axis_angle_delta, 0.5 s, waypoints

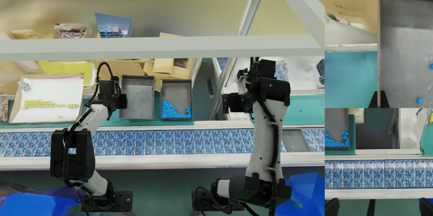R 273 -281 284, 44 -1 -90, -1 -100 1, 94. L 436 197 120, 69 -12 -71, -6 -99 10, 2. Camera -134 -6 866, 57 0 -82, -1 -100 -1

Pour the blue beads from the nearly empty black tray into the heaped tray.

left position: 3.5 -4.3 5.8; rotation: 0.22 -0.66 -0.72 15.6; gripper: 0.0
